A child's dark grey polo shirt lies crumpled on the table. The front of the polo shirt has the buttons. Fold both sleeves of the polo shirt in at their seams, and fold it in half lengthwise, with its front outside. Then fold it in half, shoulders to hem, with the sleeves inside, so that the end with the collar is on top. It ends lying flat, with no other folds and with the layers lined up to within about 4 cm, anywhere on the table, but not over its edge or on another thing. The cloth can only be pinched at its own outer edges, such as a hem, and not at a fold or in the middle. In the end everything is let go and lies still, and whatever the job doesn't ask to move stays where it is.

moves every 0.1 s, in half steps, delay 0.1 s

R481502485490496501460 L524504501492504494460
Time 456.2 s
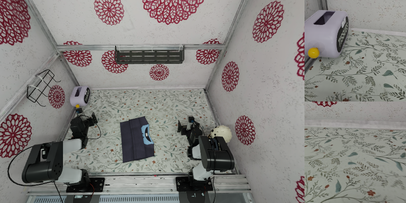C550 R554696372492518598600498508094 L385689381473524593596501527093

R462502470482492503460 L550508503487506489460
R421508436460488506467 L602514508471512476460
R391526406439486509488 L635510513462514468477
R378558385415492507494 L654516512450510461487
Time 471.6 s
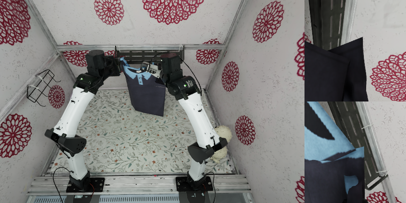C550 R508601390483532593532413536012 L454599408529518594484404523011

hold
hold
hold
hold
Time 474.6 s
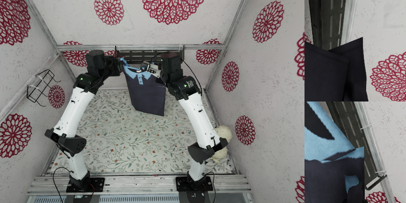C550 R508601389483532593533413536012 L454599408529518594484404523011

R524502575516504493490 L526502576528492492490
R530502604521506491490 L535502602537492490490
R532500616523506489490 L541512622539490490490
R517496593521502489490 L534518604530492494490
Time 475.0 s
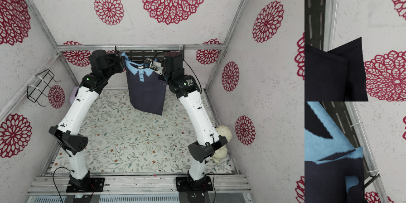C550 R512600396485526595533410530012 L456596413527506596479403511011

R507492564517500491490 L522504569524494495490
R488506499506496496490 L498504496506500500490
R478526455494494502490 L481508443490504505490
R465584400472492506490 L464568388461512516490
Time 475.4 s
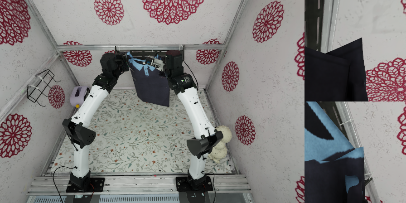C550 R514603406487521597530408524012 L460603425524500597477403505011

R452610355457488516490 L452602349441520521490
R453634335445488521490 L451640333422526526490
R461650340437490525490 L457670337408530527490
R466654360429490524490 L460696360394530532490
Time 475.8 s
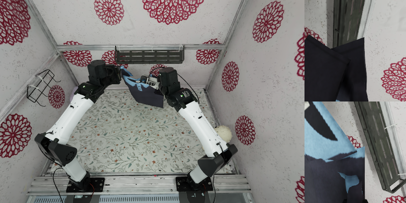C550 R505619382477539589532417545012 L452611401529525592488405530011

R465660374423490522490 L463716370382532538490
R461664372417488522490 L465722362376534539490
R460668360413484523490 L462716346376536539490
R456676343425486520490 L455724329388532534490
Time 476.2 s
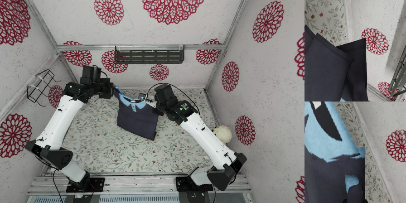C550 R500638365467560573537437569012 L446630385532563571504425566011

R453676335441490515490 L450722317404526529490
R451672337478498507490 L448714315431520518490
R450654357508506500490 L449682325462516508490
R456638387534512494490 L456654355486516503490
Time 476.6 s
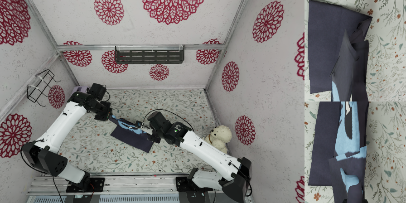C550 R491672332457578545529465589012 L436668355523594524524471593011

R462622418548518493490 L464644384500516502490
R471610442555520489490 L475638411508518504490
R475604453557518487490 L476638421510520509490
R482588467551516485490 L481618435511518513490
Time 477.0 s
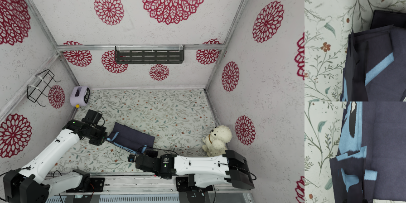C550 R485694312460574554521450584012 L430689335523595521529473592011

R487574475545514484490 L483604447513516517490
R494546492535514490490 L486580465511510517490
R502532500527512491490 L483562475505506514490
R505510510518510495490 L485540489501500510490
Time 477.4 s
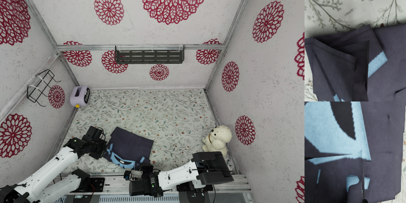C550 R481709303467566568515433573012 L428704324520594527539467586011

R507500512514508495490 L486530491498498508490
R507498512512506493490 L489526489494498508490
R509498511511504491490 L489526485492500508490
R509500511511504491490 L489526481490500507490
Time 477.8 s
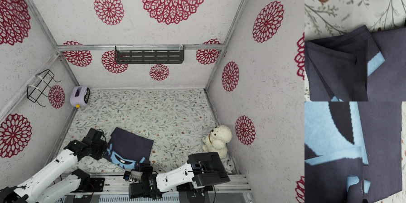C550 R481711303468562571519431569012 L427706325519593531540463584011

R510500509511504489490 L487528479488500507490
R510502509509502490490 L489524481490500507490
R510502507507502490490 L491516485492500506490
R510500505504500494490 L495510490494500504490
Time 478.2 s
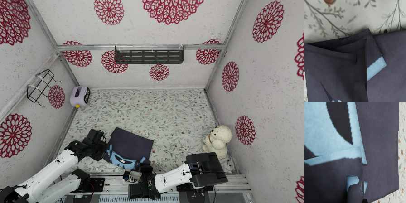C550 R481710304470561574518428567012 L427708324518594530541465585011

R506502502 L496506492
L496504494
L498502494
L498502496
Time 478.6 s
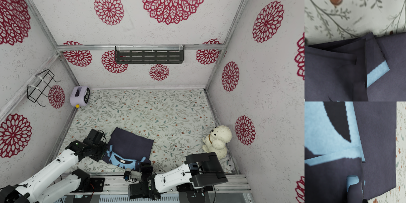C550 R482710304471560575517427566012 L426709323516595528541467585011

hold
hold
hold
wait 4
R504484506500502504490 L504482506502498494490
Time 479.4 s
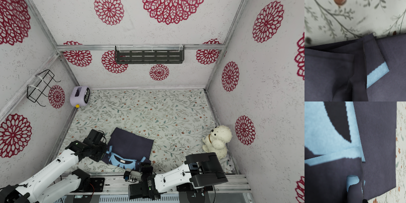C550 R482710304471560575517426566012 L426709323516595527541468586011

R505468510502504508490 L505466512505496488490
R512424533505510516490 L512424533511490477490
R521386553509514523490 L523382555520484465490
R530350582511520523490 L535342586532480460490
R533334600513522519490 L545328599536478460490
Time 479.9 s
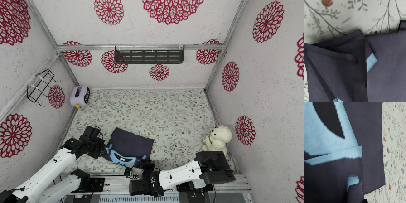C550 R483703307470558576522427565012 L426703326520593531534464587011

R534324606512518509490 L546324605538478464490
R536324604512512501490 L546322607540478470490
R537326596508504494490 L544318609541482474490
R533330588504496492490 L542310608543484476490
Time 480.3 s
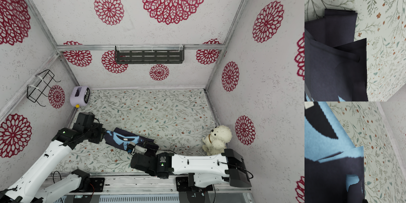C550 R488673327476549584539426555012 L432674343530581551516443581011

R528336574507492490490 L533304598545486478490
R523338561509490490490 L527306588545488480490
R514348539515492487490 L521318565541488484490
R507358526517494485490 L515328547537490486490
